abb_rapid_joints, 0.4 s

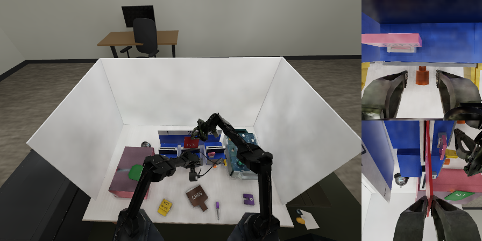R joints 18 32 -22 -143 -73 -84, 469 5 239, -6 61 -79, -100 -7 2, 3. L joints -43 34 11 29 38 110, 385 19 47, 33 11 -94, 9 -99 -8, 44. Camera -123 36 1010, 69 4 -72, 3 -100 -3
T_ROB_R: MoveAbsJ [17.9,31.8,-21.8,-142.8,-73.1,-83.6], vmax, fine, tool0;
T_ROB_R: g_MoveTo 2.8;
T_ROB_L: MoveAbsJ [-43.3,33.7,11.4,28.5,37.5,109.8], vmax, fine, tool0;
T_ROB_L: g_MoveTo 44.1;

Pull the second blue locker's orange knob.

T_ROB_R: MoveAbsJ [18.4,30.2,-22.6,-142.4,-73.6,-82.7], vmax, fine, tool0;
T_ROB_R: g_MoveTo 0.0;
T_ROB_L: MoveAbsJ [-43.8,31.0,11.9,27.7,39.2,110.7], vmax, fine, tool0;
T_ROB_L: g_MoveTo 44.3;
